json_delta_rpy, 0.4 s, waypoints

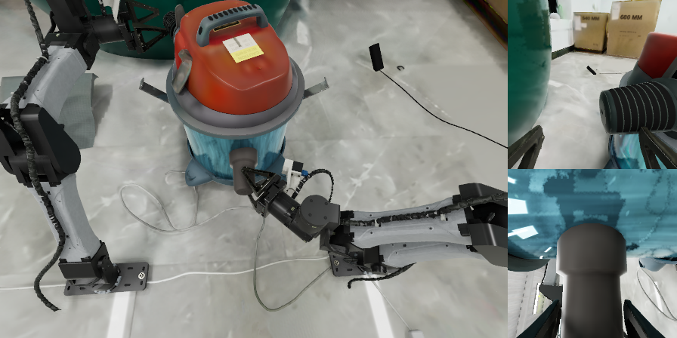R 174 -20 216, 71 71 -1, -1 -1 -100, 61. L 548 183 359, 32 -95 -5, -95 -32 3, 93. Camera -83 -1 727, 48 -7 -87, -7 -100 4

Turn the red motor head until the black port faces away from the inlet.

{"right": {"position": {"x": 0.7, "y": 0.1, "z": -1.0}, "rotation": {"roll": -0.1, "pitch": 0.1, "yaw": -0.2}, "grip": 0.48}, "left": {"position": {"x": 11.1, "y": -4.2, "z": -3.9}, "rotation": {"roll": 0.4, "pitch": 0.1, "yaw": 2.0}}}
